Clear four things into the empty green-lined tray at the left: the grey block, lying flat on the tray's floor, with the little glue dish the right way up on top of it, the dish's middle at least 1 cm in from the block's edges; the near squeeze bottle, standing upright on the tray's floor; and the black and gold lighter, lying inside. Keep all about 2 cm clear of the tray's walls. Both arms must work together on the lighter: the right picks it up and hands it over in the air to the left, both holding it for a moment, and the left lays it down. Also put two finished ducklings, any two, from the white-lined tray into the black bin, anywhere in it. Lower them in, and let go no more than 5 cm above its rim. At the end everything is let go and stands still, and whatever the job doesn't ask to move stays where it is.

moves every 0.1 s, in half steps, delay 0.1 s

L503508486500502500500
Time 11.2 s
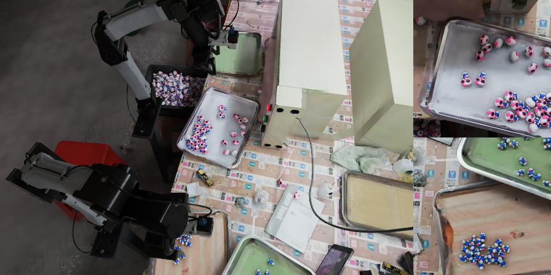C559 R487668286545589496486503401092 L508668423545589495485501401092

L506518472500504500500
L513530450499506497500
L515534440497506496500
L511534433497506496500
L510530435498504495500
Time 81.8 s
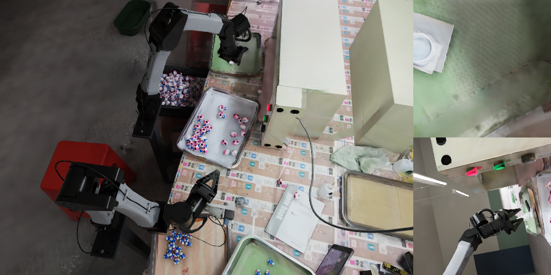C559 R507697336556501583484598509044 L529727484525595518584488448049

L462486411488468498500
L462488411488468498500
L461490413488468498500
L459492412488468498500
L458492414487468500500
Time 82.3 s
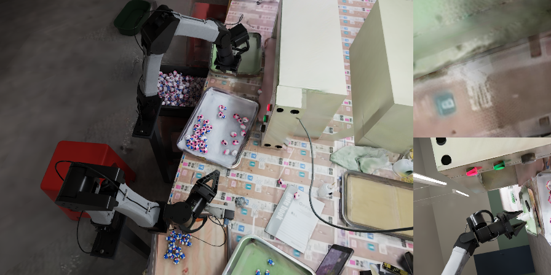C559 R507697336556501583484598509044 L525727468523596514590484460049

L456492413487468500500
L458494414488468498500
L458496414485468499500
L456498413485468499500
L460500419485470499500
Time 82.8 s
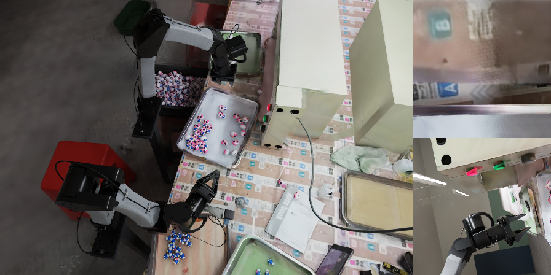C559 R507697336556501583484598509044 L519726450520598508596482477049

L465500438489476499500
L467498448489478499500
L467500452491480500500
L468500451491482500500
L471500457491484500500
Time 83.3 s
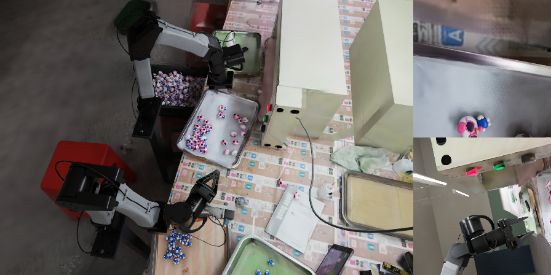C559 R507697336556501583484598509044 L516726440520598505597481488049

L471502466493486501500
L473502470493488501500
L472502471493490501500
L472502471493490501500
L472502471494490499500
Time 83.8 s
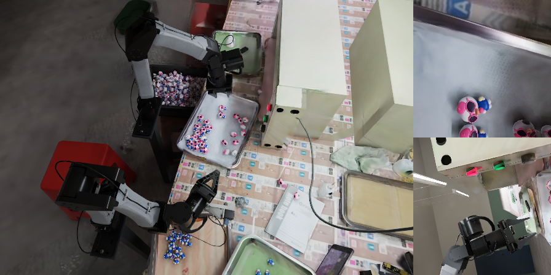C559 R507697336556501583484598509044 L515726435519598503598481494049

L472502471496492500500
L475502479496494500500
L478500486497494501500
L478502490
L478502490
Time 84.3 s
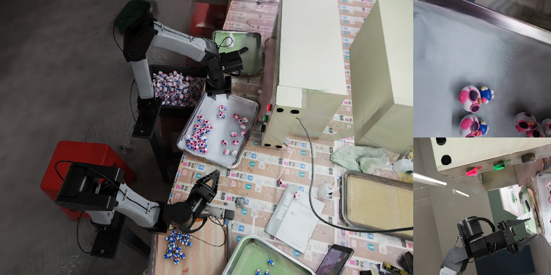C559 R507697336556501583484598509044 L514726433519598503598481496049

L478502490
L478502490
L484500491
L491500495
L495502497
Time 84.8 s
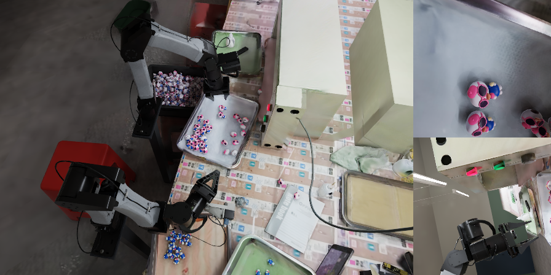C559 R507697336556501583484598509044 L512726432519598502598481498049

L496502498
hold
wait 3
L504516500499502506500
L511534501498502512500
L517552502497502519500
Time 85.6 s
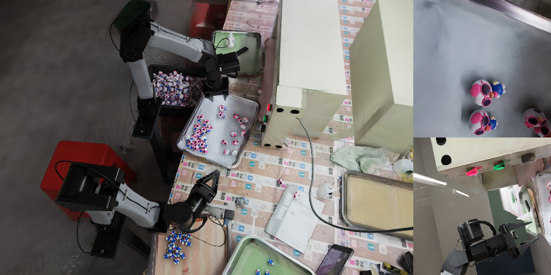C559 R507697336556501583484598509044 L511727432518598502598482498049

L523556503496500520500
L534540505497500514500
L536524506501502507500
L531520506500500504500
L528518506500500504500
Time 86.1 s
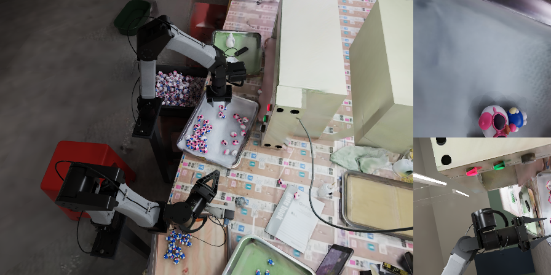C559 R507697336556501583484598509044 L512738432504600499600496498049

L527518505500500504500
L527514505
L525514504501500503500
L524514506500500504500
L522518505
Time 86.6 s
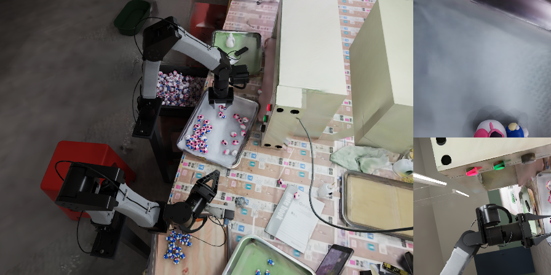C559 R507697336556501583484598509044 L513741432500600499600500498049

L518514505
L514514503
L513512505
L512512504
L512512504
L512512504501500503494
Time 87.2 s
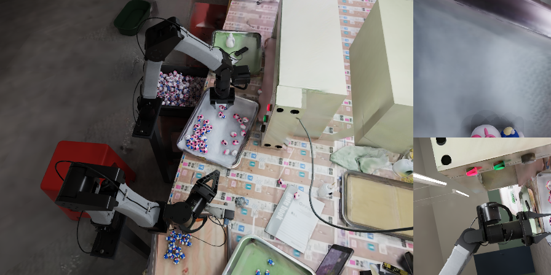C559 R507697336556501583484598509044 L514741432500600499600500498049

L510508503501500503494
L513498505501500498488
L513494505502500496488
L505496503501500498488
L501498503500500500488
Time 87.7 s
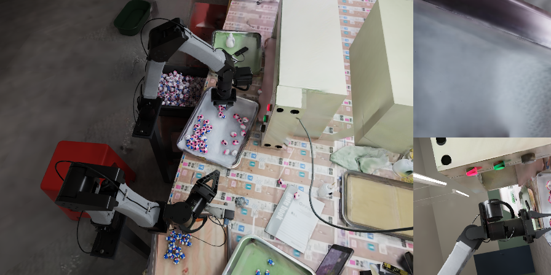C559 R507697336556501583484598509044 L515743432499600499600501498035

L501498503500500500494
L501498503501500498494
L499500502500500500494
L499500502502500501504
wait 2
L500482500501500494500
L502466501502500488500
L498438504501500485500
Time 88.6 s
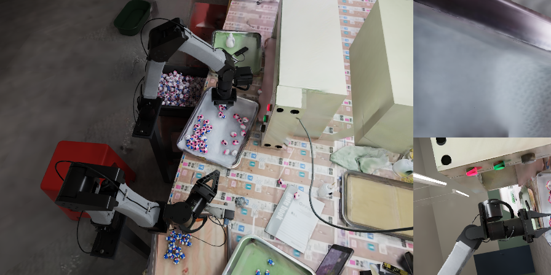C559 R507697336556501583484598509044 L516742432500600499600500498035

L493414505501500485500
L473420520500502491500
L469430536502502492500
L455454553501502494500
L448472558
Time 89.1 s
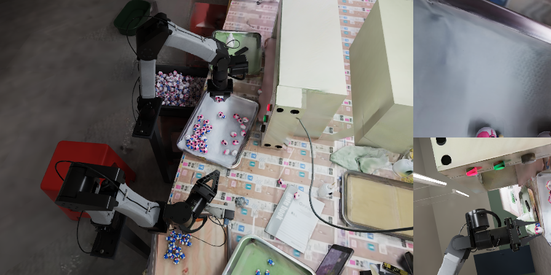C559 R507697336556501583484598509044 L512730435504600500600496499035

L435488558500504500500
L421502553497506505500
L419506549497508505500
L420506547498508504500
L421504546496510503500
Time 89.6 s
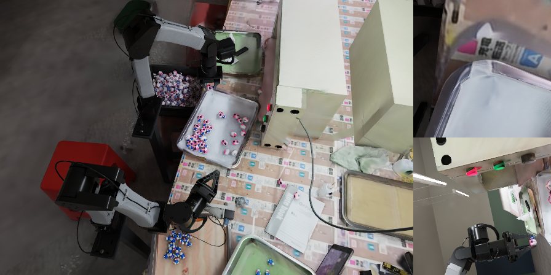C559 R507697336556501583484598509044 L501727449505600501600495502035

L421504546495510504500
L422506544495510504500
L424506543496510503500
L423506540496510503500
L423506540496510503500
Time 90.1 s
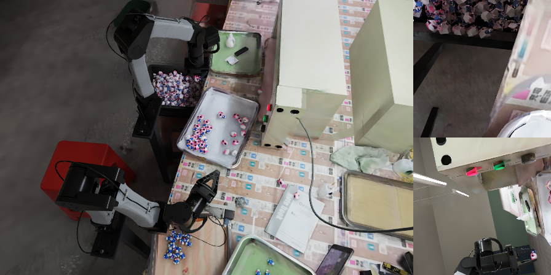C559 R507697336556501583484598509044 L487727462503600501600497502035

L424508539496510503500
L426510540496512503500
L428522536495512504500
L431532535495512504500
L436552529493510505500
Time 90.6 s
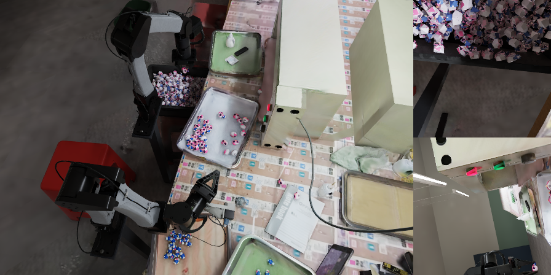C559 R507697336556501583484598509044 L473728476502600501600498502035

L440568527493510505500
L449582514493510505500
L457588504493508505500
L469592490491508504500
L473594483491506504500
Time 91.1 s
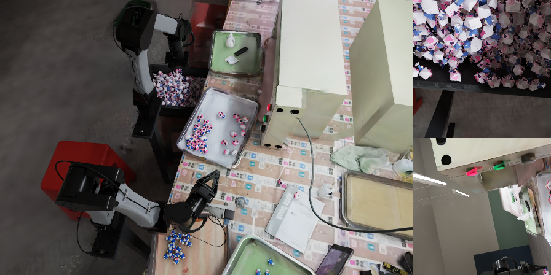C559 R507697336556501583484598509044 L465742483501600502600499500035

L478596477491504504500
L482596474491502504500
L483596473491502504500
L481594472491500504500
L482588470491500504500
